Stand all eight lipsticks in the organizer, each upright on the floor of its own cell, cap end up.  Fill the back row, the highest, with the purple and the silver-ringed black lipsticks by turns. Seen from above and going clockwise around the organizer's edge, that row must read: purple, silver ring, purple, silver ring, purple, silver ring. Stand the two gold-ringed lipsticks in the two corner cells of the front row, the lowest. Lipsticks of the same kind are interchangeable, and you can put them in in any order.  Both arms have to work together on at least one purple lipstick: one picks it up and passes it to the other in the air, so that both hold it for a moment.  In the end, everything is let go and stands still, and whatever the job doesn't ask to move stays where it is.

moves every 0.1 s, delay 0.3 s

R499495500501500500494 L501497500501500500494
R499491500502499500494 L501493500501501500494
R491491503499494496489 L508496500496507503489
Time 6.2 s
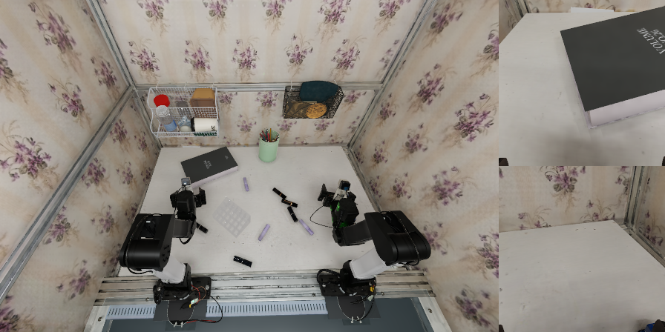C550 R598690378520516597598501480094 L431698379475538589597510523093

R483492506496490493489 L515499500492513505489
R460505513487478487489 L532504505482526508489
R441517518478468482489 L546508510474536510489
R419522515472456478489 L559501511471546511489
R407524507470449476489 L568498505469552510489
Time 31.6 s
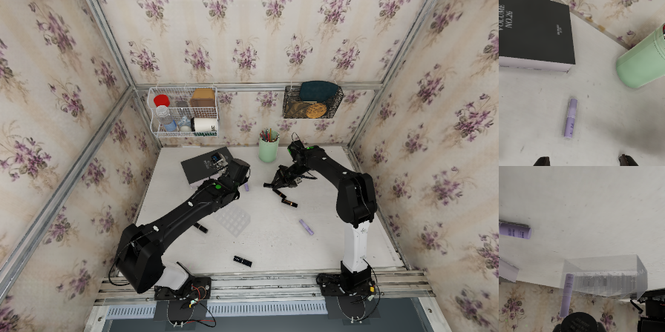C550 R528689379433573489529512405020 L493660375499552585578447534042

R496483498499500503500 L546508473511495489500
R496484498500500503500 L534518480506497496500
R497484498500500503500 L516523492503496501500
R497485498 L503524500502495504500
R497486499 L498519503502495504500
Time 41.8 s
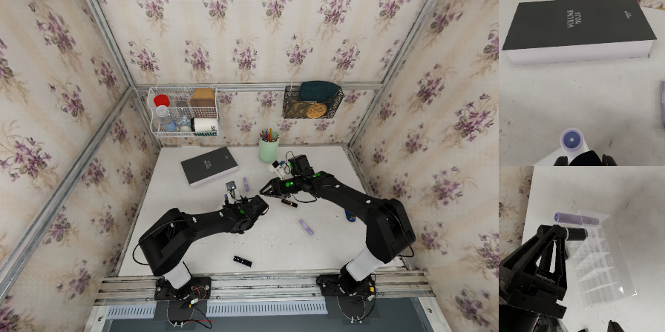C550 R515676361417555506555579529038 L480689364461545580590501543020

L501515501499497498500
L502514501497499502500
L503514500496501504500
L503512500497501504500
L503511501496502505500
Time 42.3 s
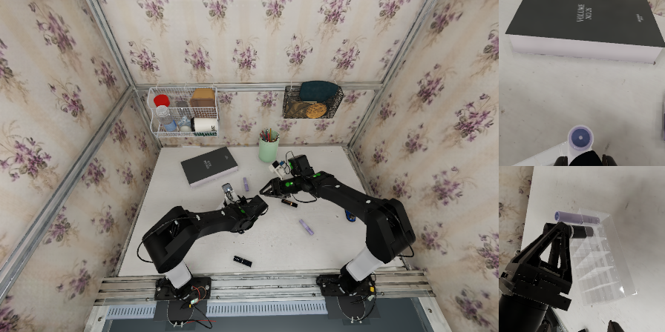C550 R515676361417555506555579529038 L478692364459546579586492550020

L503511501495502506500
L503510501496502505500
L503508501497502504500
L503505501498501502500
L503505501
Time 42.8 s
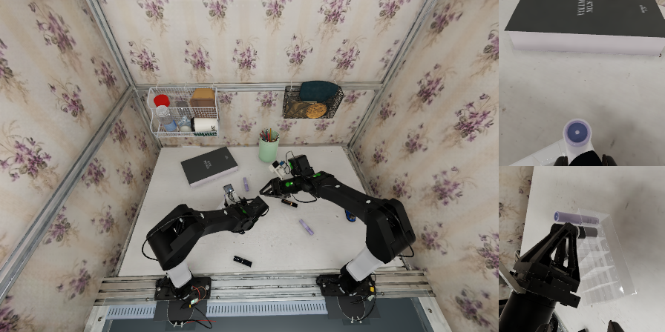C550 R515676361417555506555579529038 L478695364457547578587497549020

L503505501
L503505501
L503504501
L503502501
L503499501
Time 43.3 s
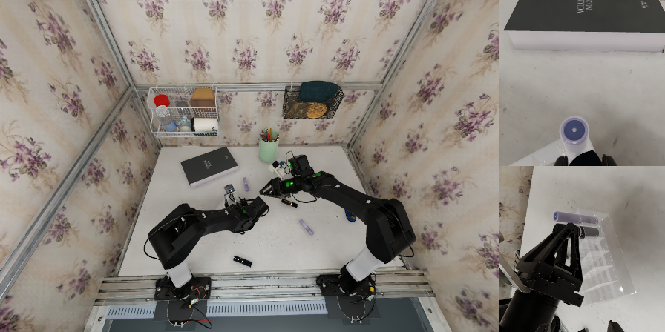C550 R515676361417555506555579529038 L478695364457547577587500549020

L503499501
L503499500
hold
hold
hold
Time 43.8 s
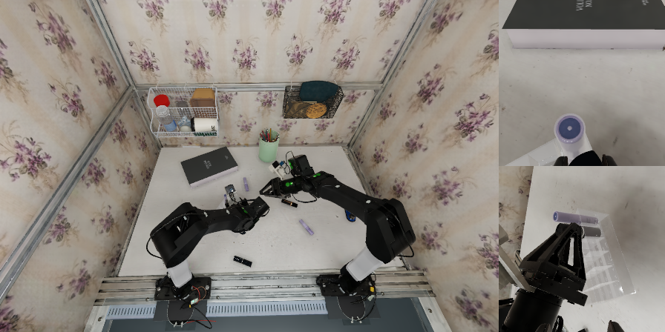C550 R515676361417555506555579529038 L479696365457547577587501549020

L500501500500500500521
L500501500500500500521
L500501500500500500514
hold
hold
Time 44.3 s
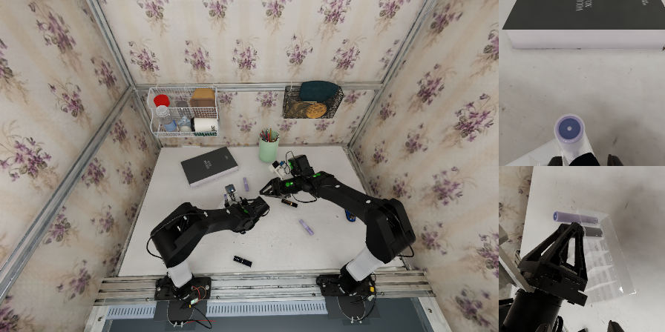C550 R515676361417555506555579529038 L479696365457547577587501549033

hold
R505507500499500495500 L502493497501501498500
R509515501499501491500 L503485495503502496500
R528535499498500475500 L505474489504505492500
R545552498498499461500 L505463483504507488500
R566558489496492449500 L494471479495507487500
R582557478493486442500 L484486479485507489500
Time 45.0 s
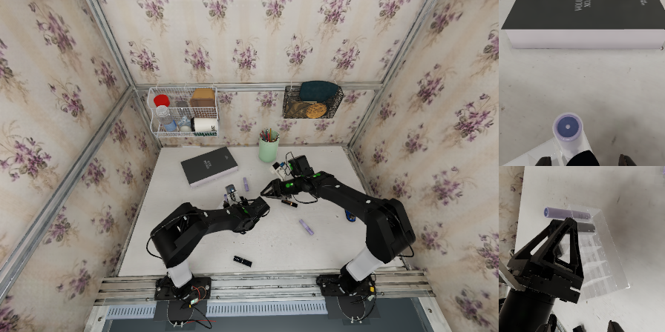C550 R517679360420560506559576526038 L480695364458547578588499548040

R593541467488477440500 L467509481472504492500
R601527460484471440500 L453523484462501494500
R592509464482470448500 L449529479456498491500
R582497467480471456500 L454526473455497486500
R557492479484480470500 L464522464455496479500
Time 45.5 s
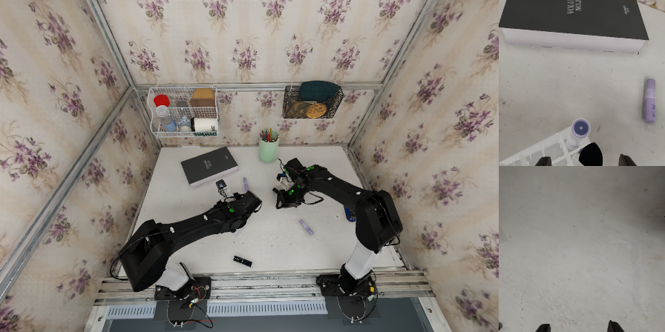C550 R539698355468595494589532533038 L475685360471560575588487545040

R536492488489487482500 L470521457455495475500
R522493493492493490500 L480517452455493469500
R514494495494496494500 L488515449455491465500
R511496496495498496500 L492509456460486463500
R509497496496499497500 L494502464466483463500
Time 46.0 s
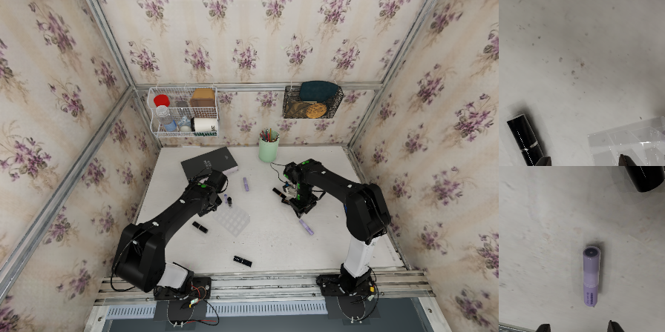C550 R559699348512597478585502553038 L454693354479593531578497562040

R508497496496499497500 L491498478475482470500
R508497496496499497500 L488498488483483477500
R507497497496499497500 L493499492489489485500
R504498498497500498500 L497499493493494490500
R502499499 L503498493496498493500
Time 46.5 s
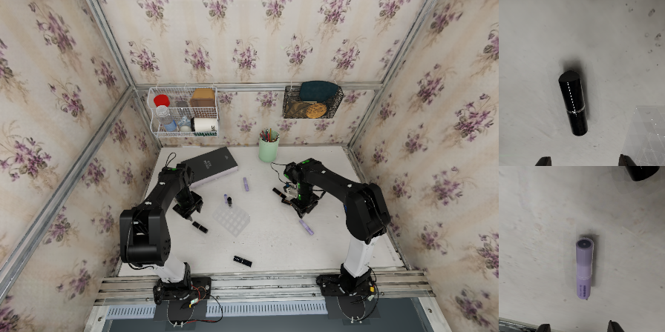C550 R561698347515596476583501555038 L443698346514598490558500581040

L505496494497499495500
L505496494497500496500
L504496494497500496500
L504497494497500496500
L504497494498500496500
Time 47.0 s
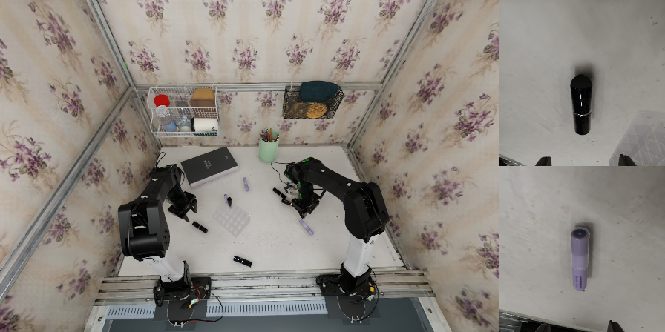C550 R562698347517595473583501556038 L440699345523596486552500585040

L503498495498499497500
L502498496
L502499497
hold
hold
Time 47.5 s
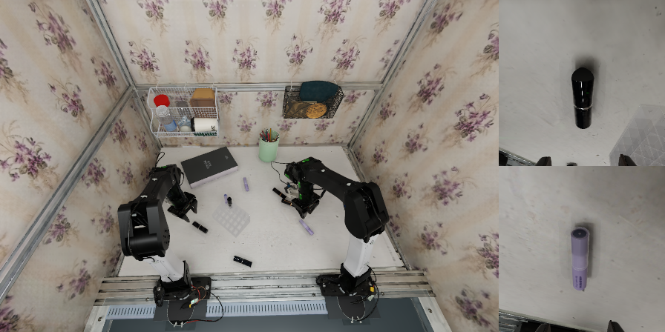C550 R562698347517595473583501556038 L441698344525595484552500586040

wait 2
R500505501 L500505500
R499510501 L500510500
R499522501 L501522501
R500532500 L502532501
R501541499 L503542501
R500545500501499501500 L503547503501501501500
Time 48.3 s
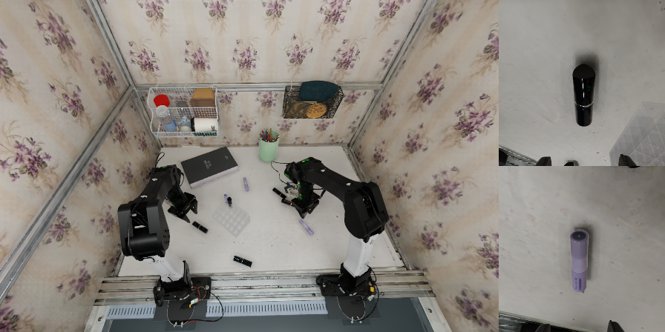C550 R562699347517595474583501555038 L442699344526595484552500586040

R499540502503499501500 L502542505
R498534503503499502500 L501536507504501501500
R498525505503499502500 L501526508504500501500
R498519503503499501500 L501520507503500501500
R499512501 L501513505
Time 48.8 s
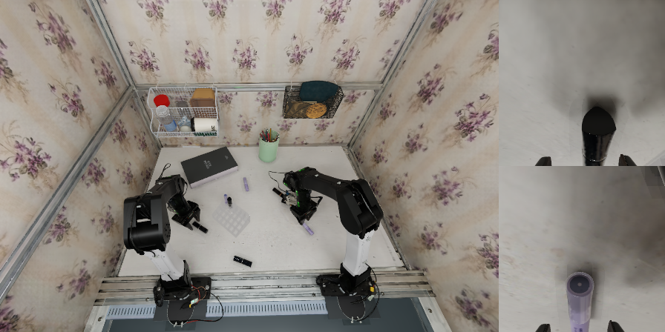C550 R563713346518594472583501555038 L442713342527594481552503586040

R500508499 L501509503
R500506498500499500494 L502507500500500501494
R501505497500499500494 L502507499500500500494
R501505496499499500489 L502507499500500500489
R501505496499499500489 L502506498499500500489
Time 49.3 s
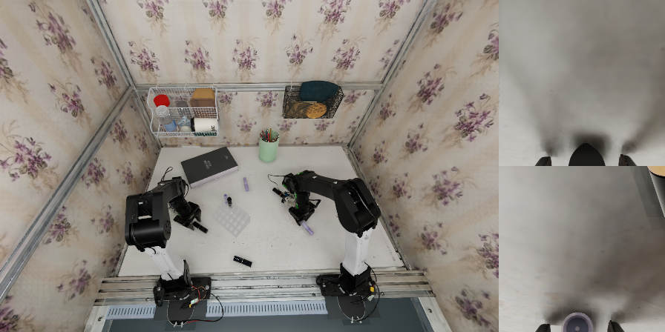C550 R562717347517595475583500556037 L442717344526595484552500586040

R501503496499500500489 L502505499499500500489
R501502498500500500489 L501503500500500500489
R500501499500500500489 L500502499500500500489
R499501498500500500491 L500502500500500500489
R499501498499500501492 L500502500500500500494
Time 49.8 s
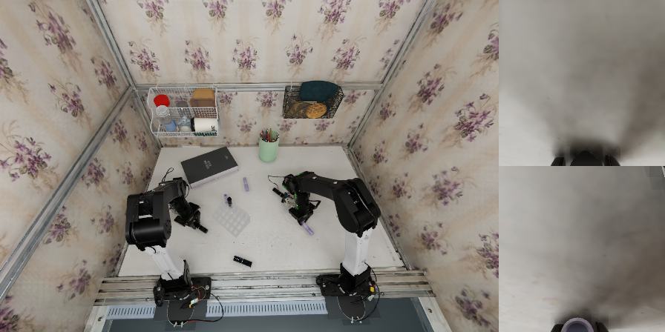C550 R563718347517595475583500556019 L442718343526595484552500586022

R499501498499500501495 L500502500500500500494
R499501498499500501495 L500502500500501500494
R498495499502500502504 L501496501503501500504
R498489500504500503500 L501490501506502500500
R495477508512500506500 L508470501516510498500
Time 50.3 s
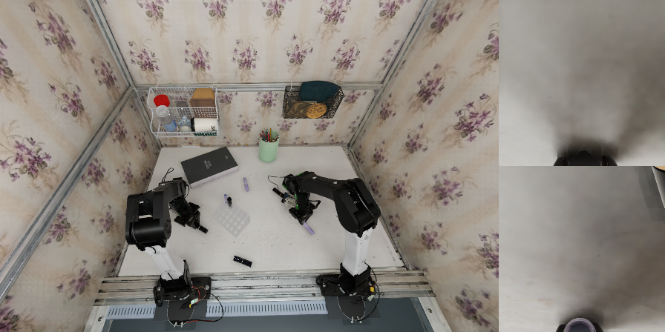C550 R563718347518595475583499556016 L442718343526595484551500586020

R491465518520500508500 L514450502525517495500
R477453541536500512500 L524425503536528493500
R466448559547500515500 L531413500542536493500
R450450568552500516500 L536416488541542494500
R438453571554501517500 L538422480539544495500
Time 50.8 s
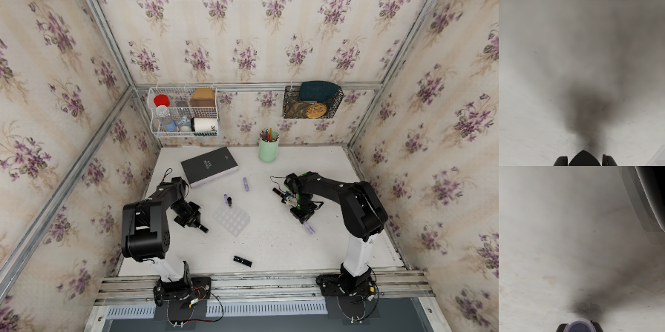C550 R562714348513598484583498556016 L445710344527596497559486580020

R427451567553502519500 L534429475537541497500
R422445562552504523500 L532430473538538498500
R417433553551506529500 L523442480532527499500
R415423545550507534500 L515454487525518499500
R416416529547507539500 L508471495515510500500
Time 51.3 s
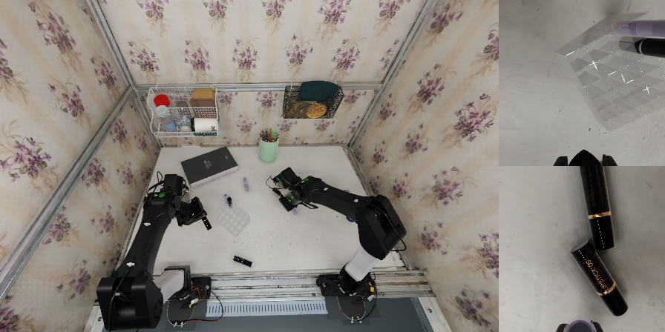C550 R543702366496592538581481556016 L458681339539587529584453528020

R418411518544508543500 L504480499509506500500
R424413501539507547500 L503484502507504500500
R428415489534507549500 L502483503507503500500
R439436476525504543500 L502483503507503499500
R447453468518501537500 L502482503508503499500
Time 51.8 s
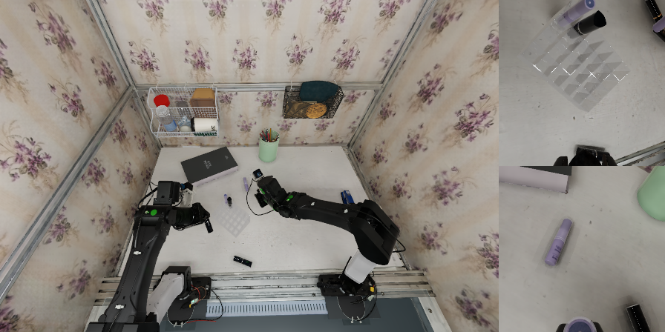C550 R511685373469557576586483548016 L462671333546580539586450503020

R463477472510500526500 L502485502507502499500
R473494479505500517500 L501491501505501500500
R484500492503502511500 L500495501
R491503500502503507500 L500498502
R496498504501504507500
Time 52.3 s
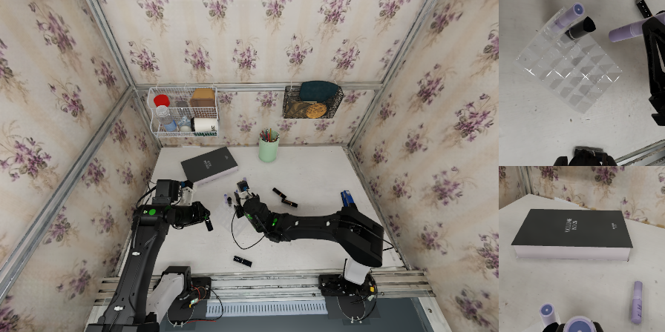C550 R487677359451527583586501551016 L463668334547578541586449498020

R496493504502503507500
R496488503502503509500
R496485503502503509500
R496483503502503509500
R496482502503503509500
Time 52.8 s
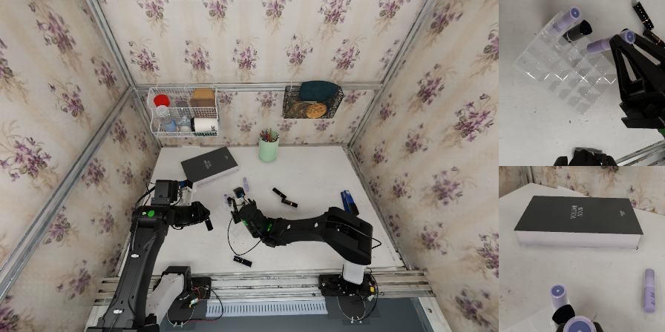C550 R486684359452529583587499550016 L463667334547578542586449497020

R496482502503503509500
R496482502503502509500
R496484502502502508500
R496487501502501506500
R497490500501500504500
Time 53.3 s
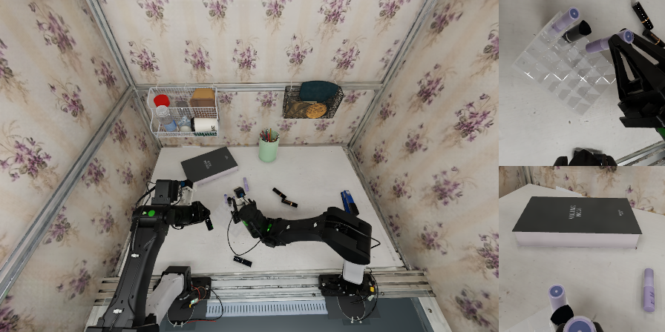C550 R486683360453528584587501549016 L463667334547578542586449497020

R497492500
R498494501
R498495501
R499497500
hold
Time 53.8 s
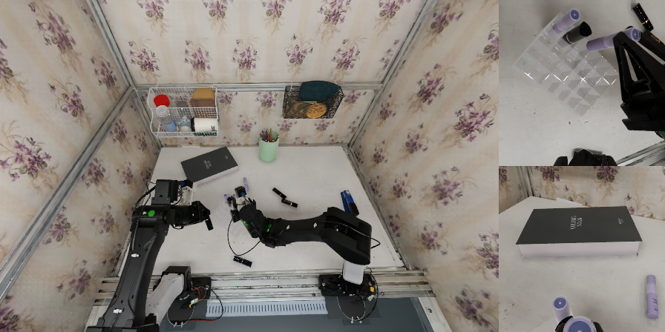C550 R486680360453525585588505548016 L463667334547578542586449498020

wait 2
R500502500
R499505500499500500500
R499507500
R499510500498500499500
R499512500
R499515500
R499517501498500497500
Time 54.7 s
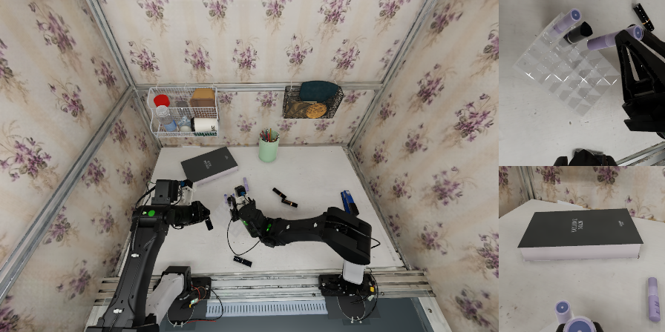C550 R485680360452524585588506548016 L463667334547578542586449498020

R499517500498500497500
R499515500498500497500
R500515500498500497500
R500516500498500497500
R500516500498500497500
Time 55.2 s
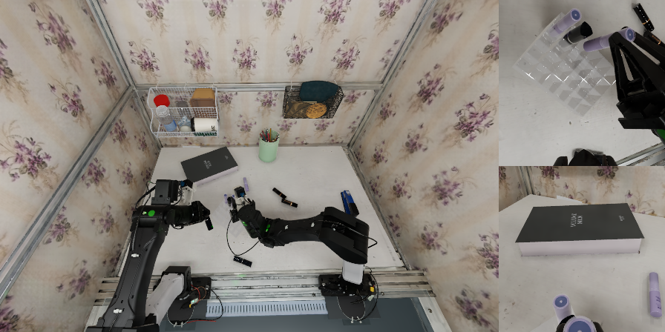C550 R485682360453525584588505547016 L463667334547578542586449498020

R500518501498500496500
R500518500499500495500
R500516500499500496500
R500516501499500495500
R500515501500499494500
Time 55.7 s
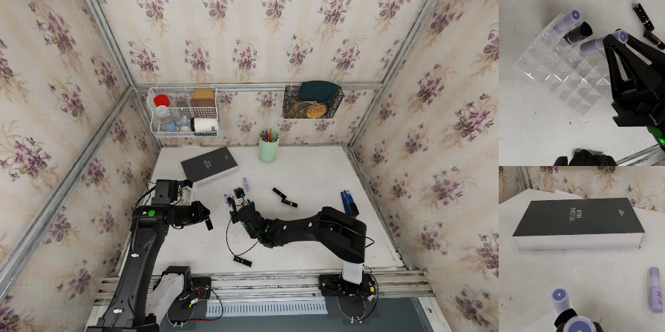C550 R485686360454527584588504547016 L463667334547578542586449498020

R500514502501499494500
R499515502500499494500
R499515502500500494500
R499514502500500495500
R500515502499500496500
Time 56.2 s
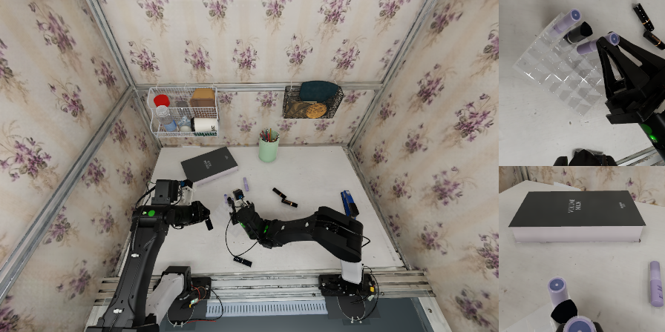C550 R485689360454529584588502547016 L463667334547578542586449498020

R501517502498500496500
R501516502498501497500
R501513501
R501510501
R502509501
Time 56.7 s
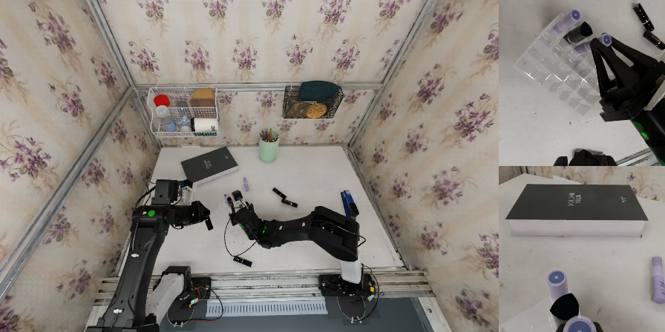C550 R484692361455531584588500548016 L463667334547578542586449498020

R502509501
R501509501
R501508501
R501505501
R502503500
hold
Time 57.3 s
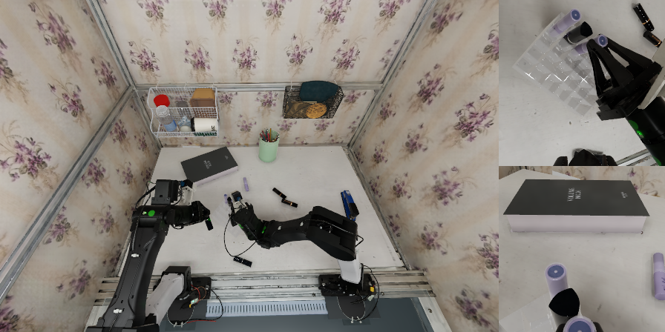C550 R484694361455532584588500547016 L463667334547578542586449498020

hold
hold
R501500500500500500522
R501500500500500500522
R501500500500500500514
hold
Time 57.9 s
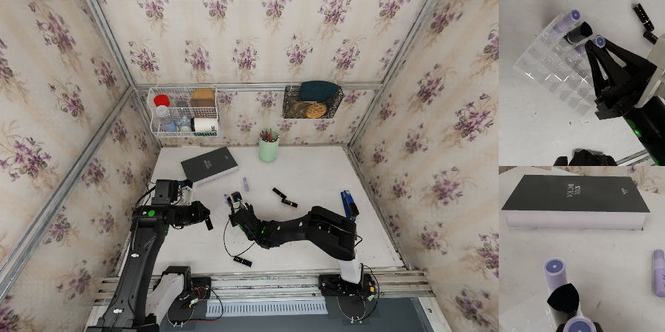C550 R484695361456533583588499547023 L463667334547578542586449498020

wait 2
R502495497501499501500 L500493501503500500500
R503490494 L499486502505500500500
R505493484493494502500 L495470510515498503500
R507494476486490502500 L491455519523496506500
R517487474470487507500 L485446544535489513500
R527483476457487510500 L481442566543482519500
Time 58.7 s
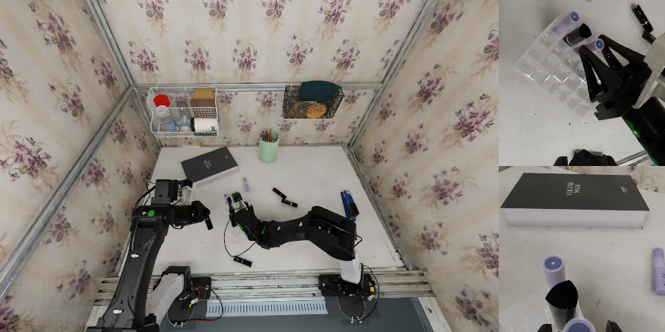C550 R485695360456534583588499548036 L463665335546576545586450496020

R543481475446492512500 L493456581544477520500
R554485470438496512500 L504467588545472517500
R555479460438499514500 L518481574542468509500
R556469454440501516500 L523484559542464502500
R543466463458501514500 L525484530541464493500
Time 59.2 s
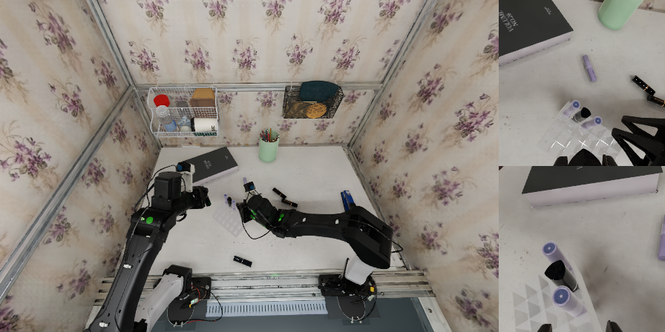C550 R495686356444555562582529549036 L463649350530558576594470486020

R530466475474501512500 L524483508541465486500
R512481481486499507500 L523504488530474488500
R504492486491498504500 L523525477519482494500
R501495491495498502500 L513538479508489501500
R501493494497498502500 L506543484502493506500
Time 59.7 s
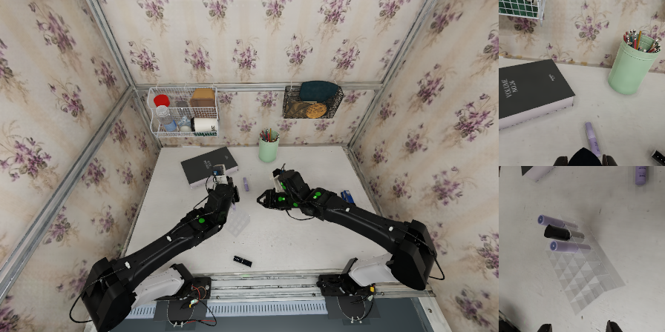C550 R513673350435568534576562520036 L483657364506527596598482499020

R500492496499498503500 L494539494499493508500
R500491497500498503500 L490536498498493509500
R500491498500498503500 L490527500498494507500
R500492499 L490520499498495505500
R499494500 L491511499500496502500
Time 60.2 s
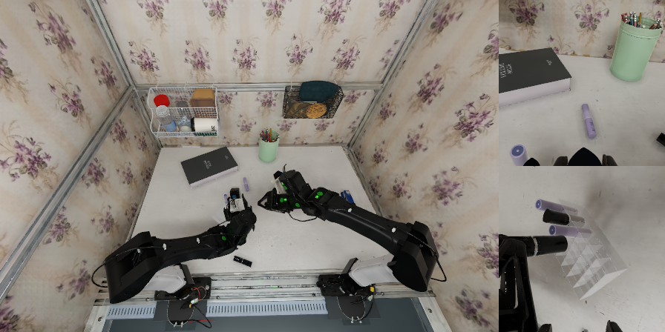C550 R514673347434570529575564516036 L491674357499522597600491503020

R499497500 L491507499501497501500
L491506499501497501500
L492505499501497501500
L493504499500497501500
L493504499500497501500
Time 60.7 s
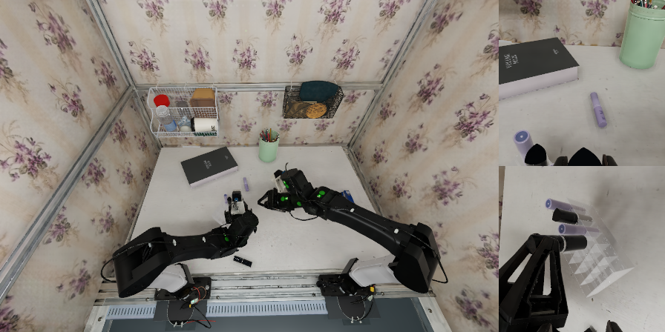C550 R514671347432568528573566517036 L491680357496525597600496505020

L493504500500497502500
L494504500500498502500
L497502500
hold
hold
